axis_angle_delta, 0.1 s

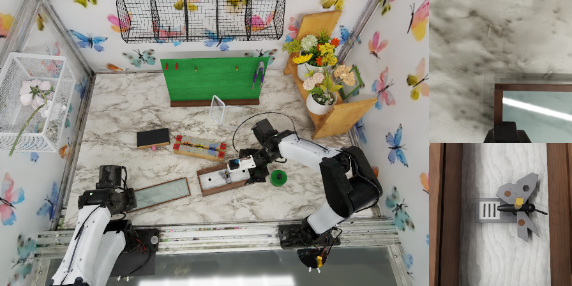R 227 -98 32, -12 49 -86, 97 23 0, 84. L 128 324 27, 21 7 -98, 26 -97 -2, 16. Camera -91 16 901, 45 -1 -89, -3 -100 0

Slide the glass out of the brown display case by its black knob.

right position: 0.0 -0.2 -0.2; rotation: -0.62 -0.55 0.56 1.1; gripper: 7.5
left position: 1.1 -0.2 -0.3; rotation: -0.06 -0.94 -0.32 3.1; gripper: 0.1
